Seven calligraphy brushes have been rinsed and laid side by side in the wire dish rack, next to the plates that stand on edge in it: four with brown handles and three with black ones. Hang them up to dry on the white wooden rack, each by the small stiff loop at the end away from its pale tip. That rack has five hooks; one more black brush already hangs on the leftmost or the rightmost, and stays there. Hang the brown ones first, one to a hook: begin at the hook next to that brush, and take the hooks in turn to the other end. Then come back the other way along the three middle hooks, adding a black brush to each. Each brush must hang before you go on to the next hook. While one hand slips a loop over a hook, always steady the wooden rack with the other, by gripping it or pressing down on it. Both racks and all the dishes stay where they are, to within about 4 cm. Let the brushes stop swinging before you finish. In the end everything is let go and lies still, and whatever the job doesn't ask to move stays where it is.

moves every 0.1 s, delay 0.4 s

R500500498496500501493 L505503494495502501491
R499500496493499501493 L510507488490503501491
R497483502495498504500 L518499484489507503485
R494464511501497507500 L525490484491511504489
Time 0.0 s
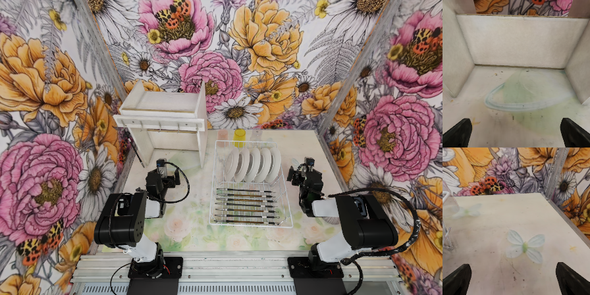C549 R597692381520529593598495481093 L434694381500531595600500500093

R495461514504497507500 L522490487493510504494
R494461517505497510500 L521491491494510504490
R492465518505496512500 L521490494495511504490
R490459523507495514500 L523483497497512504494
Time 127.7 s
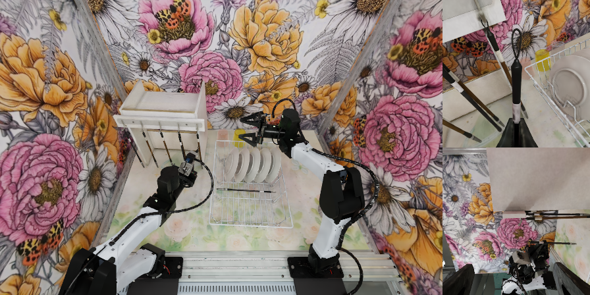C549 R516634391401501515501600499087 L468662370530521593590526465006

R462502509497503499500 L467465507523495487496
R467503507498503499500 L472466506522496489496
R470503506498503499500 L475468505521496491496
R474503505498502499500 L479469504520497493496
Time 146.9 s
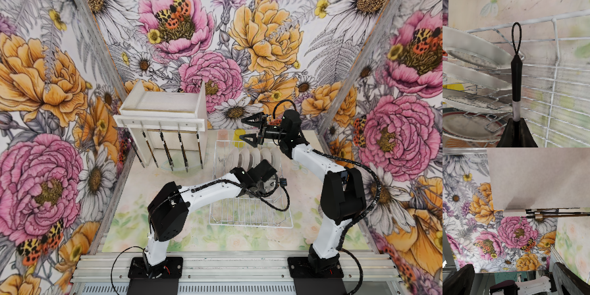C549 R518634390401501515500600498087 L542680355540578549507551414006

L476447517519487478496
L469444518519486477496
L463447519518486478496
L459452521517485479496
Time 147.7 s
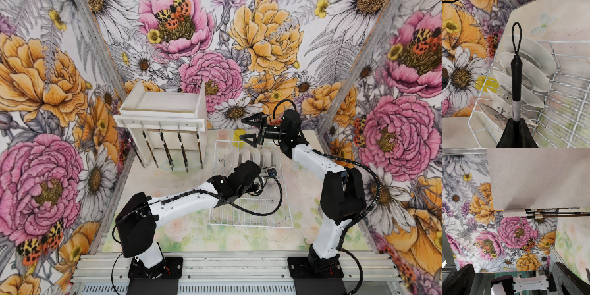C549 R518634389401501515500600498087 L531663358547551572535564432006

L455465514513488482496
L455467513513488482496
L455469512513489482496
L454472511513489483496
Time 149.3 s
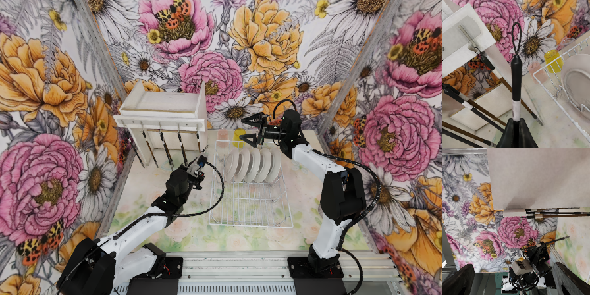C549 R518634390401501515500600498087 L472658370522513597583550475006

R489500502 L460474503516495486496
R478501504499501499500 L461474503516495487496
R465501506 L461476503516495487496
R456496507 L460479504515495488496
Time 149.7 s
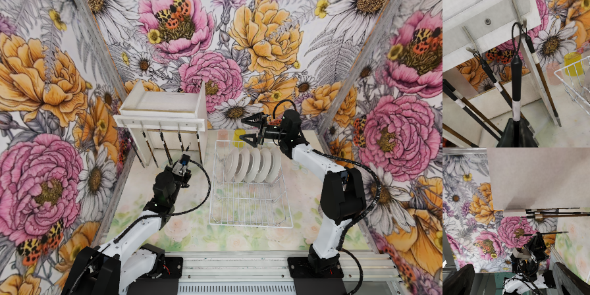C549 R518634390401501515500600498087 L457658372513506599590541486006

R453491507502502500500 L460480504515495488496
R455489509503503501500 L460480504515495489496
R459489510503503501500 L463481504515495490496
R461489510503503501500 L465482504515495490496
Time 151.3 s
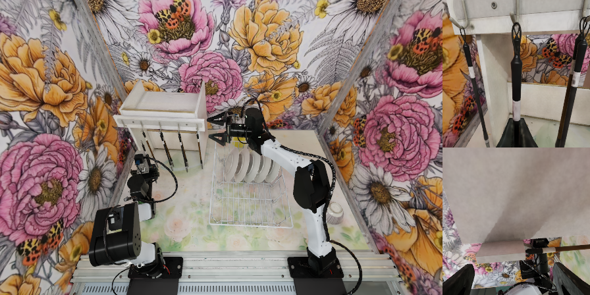C549 R485638395401504514503600495087 L417664381483492598599503517006

R485486500503501502500 L498475511509498502496
R484487499504500502500 L499476511509498502496
R487488498503500502500 L499476508509498502496
R493488499503501502500 L498477506508498502496
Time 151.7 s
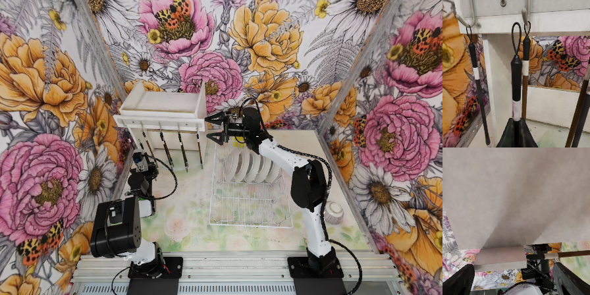C549 R483638396401504515503600495087 L415664383480491597598501521006

R496488500503501502500 L497477504508498502496
R496488500503501502500 L497476503508498502496
R496488500503501502500 L497477503508499502496
R496488500503501502500 L498477503508499502496
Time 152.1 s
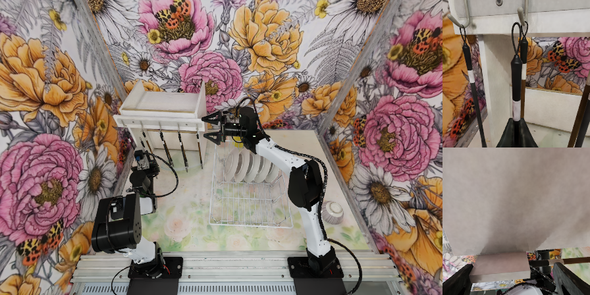C549 R479638396401503514503600496087 L415664385479490597598501521006

R496489499503501502500 L498480502508499502496
R497492498 L499486501505499502496
R498495499 L499494500
R500496500
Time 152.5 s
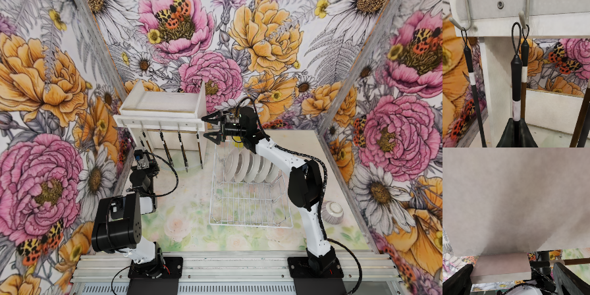C549 R479637396401503515502600496087 L415662386479488597598501521006

R501496500
R501497500
R501497500
R501497500
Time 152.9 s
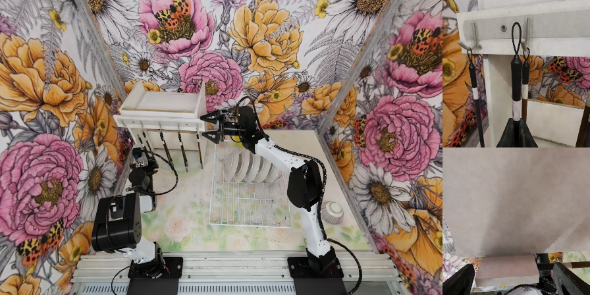C549 R478636396401502515502600498087 L414658386478483596597500522006

R501498500
hold
hold
hold
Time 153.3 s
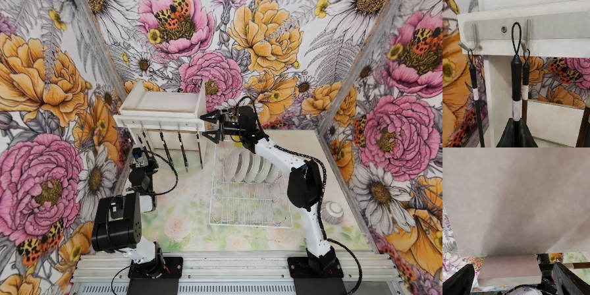C549 R478635396401502515501600498087 L414658386478482596597500522006

hold
R500499499499499500465 L500502503
R500500499499499500465 L500502505
R500500499499499500481 L500502508
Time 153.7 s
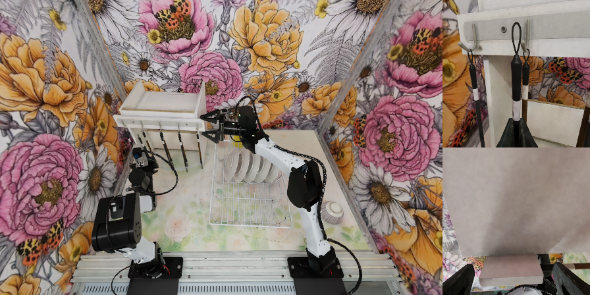C549 R478635396401501515501600499087 L414658386478482596597501522006

R500502499499499499493 L501502508
R500502499499499499493 L502502508
R500502499499499499493 L501502508500501500496
L501500505
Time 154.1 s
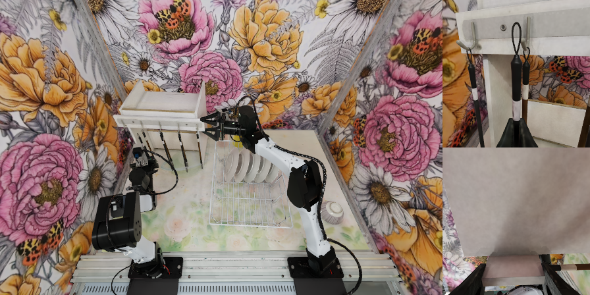C549 R478634396401501515500600499059 L414658387478483596597501522006

R499502499 L501498502
L501497500
L501497500
L502497500
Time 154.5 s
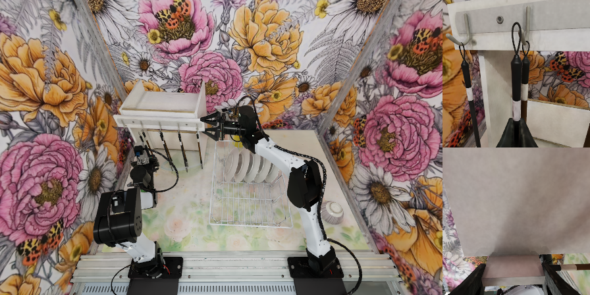C549 R478634396401501515500600499060 L414659390478484596597501523006

L502497500
L501497500
L501497500
L502498500
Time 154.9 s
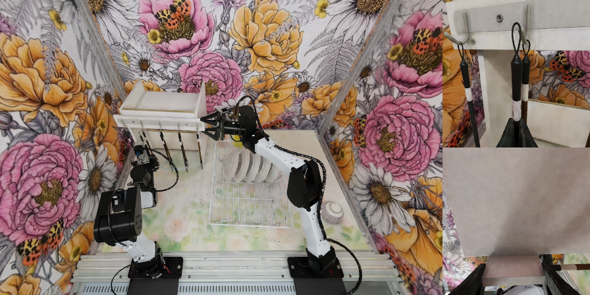C549 R478634396401501515500600499060 L414659390478484596597501523006

hold
hold
hold
hold
hold
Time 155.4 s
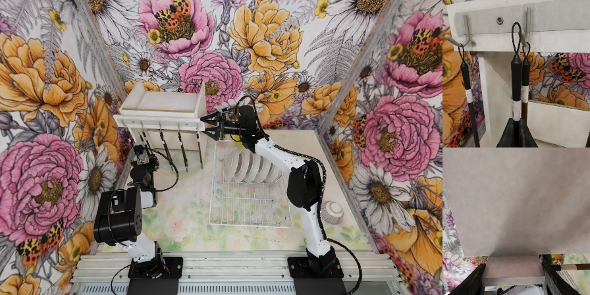C549 R478634396401501515501600499060 L414659390478483596597501523006

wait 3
L500500501
L501500503
L501499505
L501499506500501500496
L500504506
L499508505497500499496
L499509504497500499496
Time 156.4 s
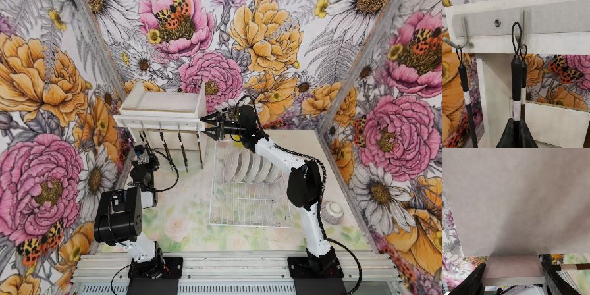C549 R478634396401501515501600499060 L415658390479482596598501522006

L499511506496500499496
L499512507496500499496
L500512509496501499496
L501511510496501499496
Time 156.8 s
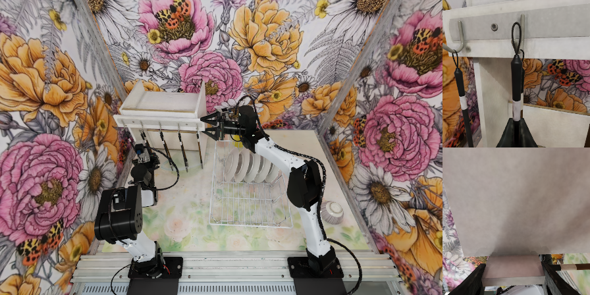C549 R478634396401501515501600499060 L415657392479481596598501521006

L501509507496501499496
L500508504497500499496
L501508503497500499496
L500507502497500499496
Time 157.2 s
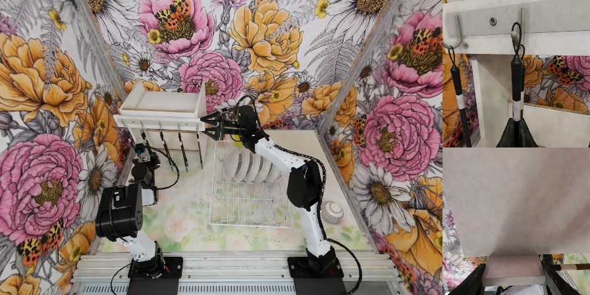C549 R478634396401501515501600499060 L415659393479481596598501521006

L500507502497500499496
L500506502497500499496
L500506502
L499505501
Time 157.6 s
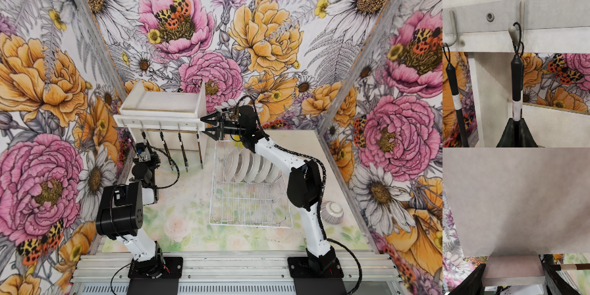C549 R478634396401501515501600499060 L415659394480482596598501521006

L499504501
hold
hold
hold
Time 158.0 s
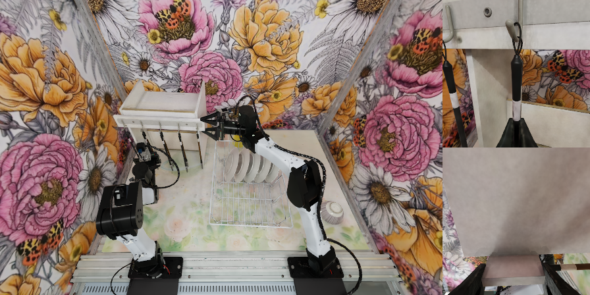C549 R478634396401501515501600499060 L415660394480484597598501521006

hold
hold
hold
hold
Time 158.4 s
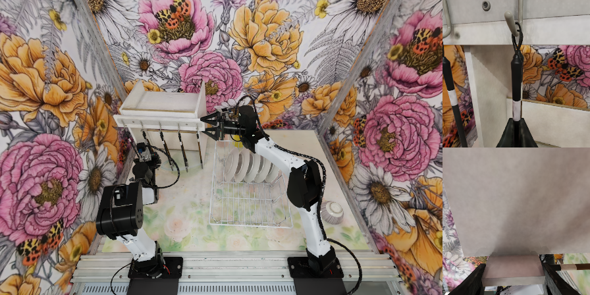C549 R478634396401501515501600499060 L415661394480485597598501521006

L500499499500500500514
L500499498500500500513
L501500491500500500510
L503500483
R500501500499500500528 L505502475498500500500
R500501500499500500528 L507502468497500500500
R500497501502501501517 L507500469497500500500
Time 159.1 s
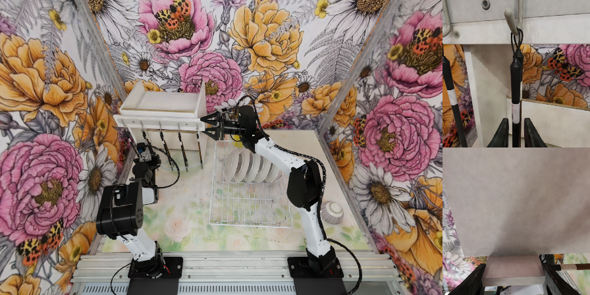C549 R478634396401501515501600499060 L415661395480485597598501521017

R500489503506502504500 L506503472495500499500
R508487502507502504500 L505507477494500499500
R516486500507501505500 L505509479493500499500
R521487498506501504500 L505510481493500499500
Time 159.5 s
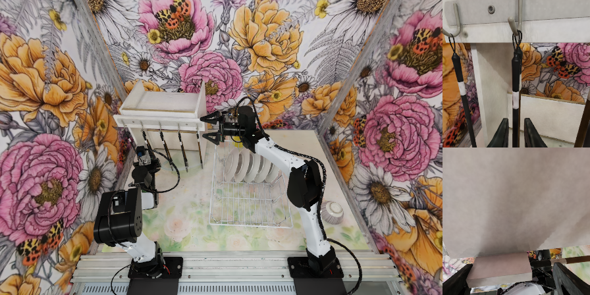C549 R478638396401505514504600493086 L416661389480486597598501521017

R523487498506500503500 L505510482492500499500
R524487500506501503500 L504509484493500499500
R523487502506501503500 L503510486493500499500
R521487502506502503500 L503513487492500498500
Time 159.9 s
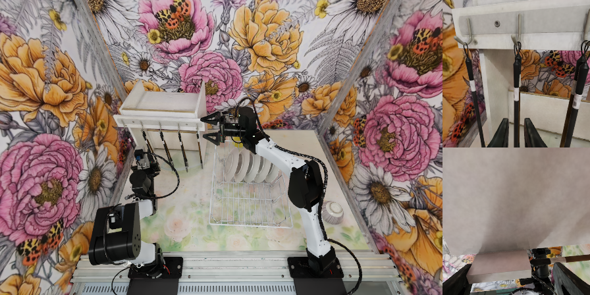C549 R479638395401504514504600494087 L418659382480488597598501521017

R517479500508501504500 L503514487491500498500
R514471496510501505500 L503513486491500498500
R513466495511500506500 L503514486491500498500
R512465496512501506500 L503510488494500499500
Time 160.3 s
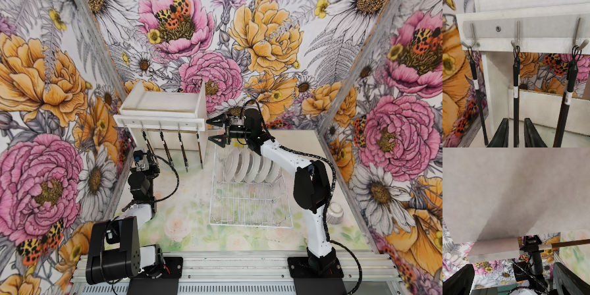C549 R485641394401506513505599491087 L418657379480491598598501520017

R511467498512501506500 L503507490496500499500
R510469498511501506500 L503505491
R509469498512501506500 L502502491
R510469498512501506500 L502503493
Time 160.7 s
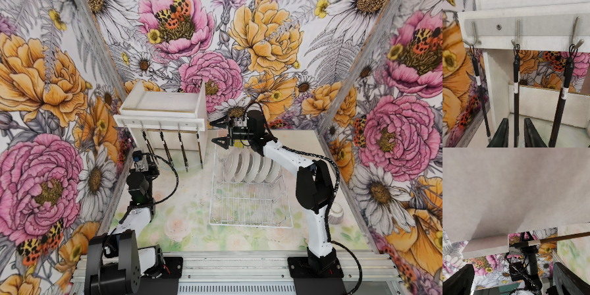C549 R488643394401508513506599488087 L419657376480496598598501520017

R512467498512501506500 L501504494
R513466498512501506500 L501505496
R513466498513501506500 L501504496
R510467498513501506500 L501503496
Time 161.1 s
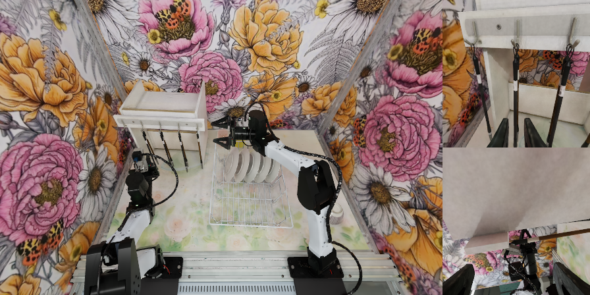C549 R490643394401508513507599488087 L419656375480498598598501520017

R507469499513501506500 L501502496
R505469499513501506500 L501502496
R505469499513501506500 L500503496
R505469499513501506500 L500505497
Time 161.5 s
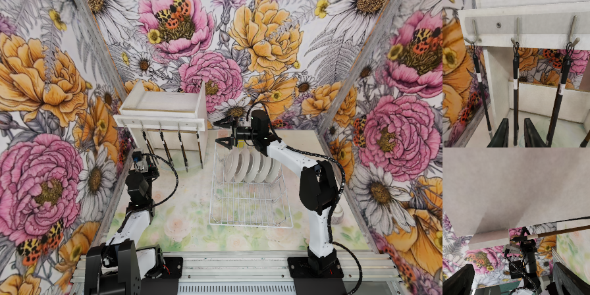C549 R492643394401508513507599487087 L419657375480499598598501520017

R505469499513501506500 L499505499
R505471499512501506500 L499503500
R503476500510501505500
R501485500507501504500
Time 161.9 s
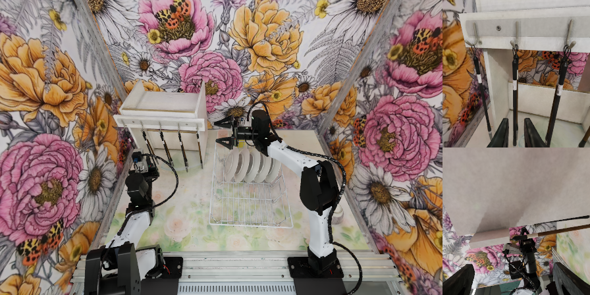C549 R492642393401508513506599487087 L420656374480498598598501520017

R500495501504500502500
hold
R499502502
R499504502
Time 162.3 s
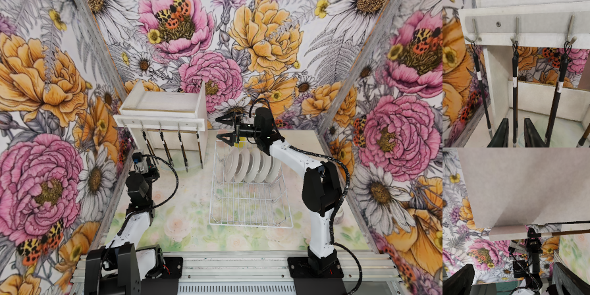C549 R494635393401503514502600496087 L420657374480499598598501520017

R499504502
R499504502
R499504502
R499504502
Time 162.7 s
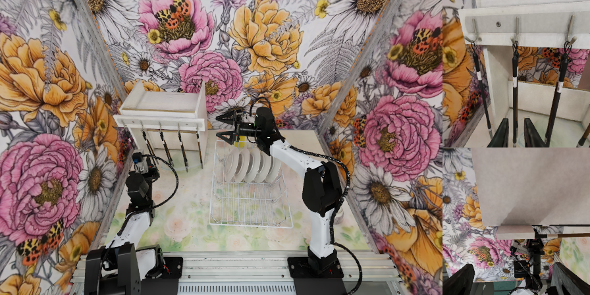C549 R494634393401501514501600499087 L420657374480499598598501520017

R499504502
R499504502
R499504501
R499504502
R500503502
R499503501
R499503501
R499503501
R499503501
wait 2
R500498500
R500498500
R500498500
hold
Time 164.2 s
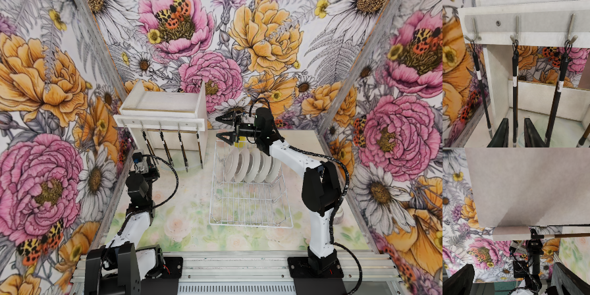C549 R494635393401501514501600498087 L420657374480499598598501520017

hold
hold
hold
hold
hold
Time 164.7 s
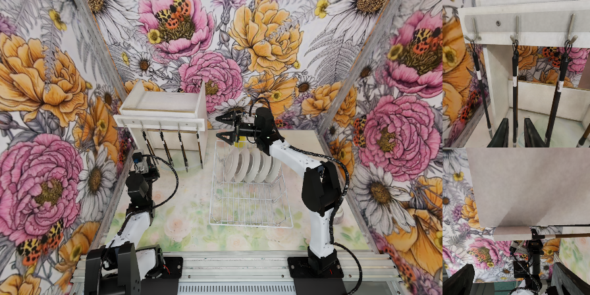C549 R494635393401501514501600498087 L420657374480499598598501520017

hold
hold
hold
hold
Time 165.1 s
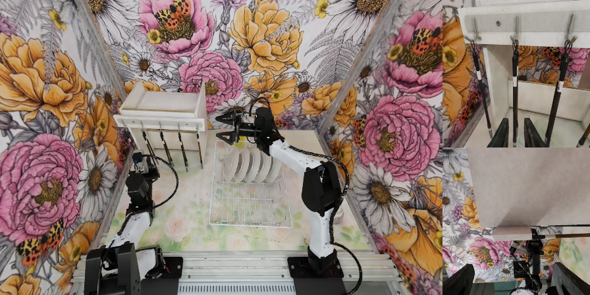C549 R494635393401501514501600499087 L420657374480499598598501520017

done
